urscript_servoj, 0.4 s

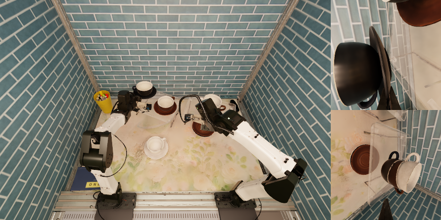R joints 39 82 87 -61 32 -53, 326 -159 290, 71 -11 -70, 69 -10 72, 0. L joints -6 103 74 7 14 97, 534 212 224, 87 -33 -37, -34 16 -93, 3. Camera -132 57 892, 65 -1 -76, -1 -100 0
servoj([0.6772, 1.4342, 1.5259, -1.0574, 0.5572, -0.9276]) # right
rq_move(255) # right
servoj([-0.0980, 1.8012, 1.2841, 0.1195, 0.2456, 1.7000]) # left
rq_move(247) # left

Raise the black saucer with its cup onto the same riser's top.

servoj([-0.0766, 1.8892, 1.3146, 0.1794, 0.3761, 1.7303]) # left
rq_move(255) # left
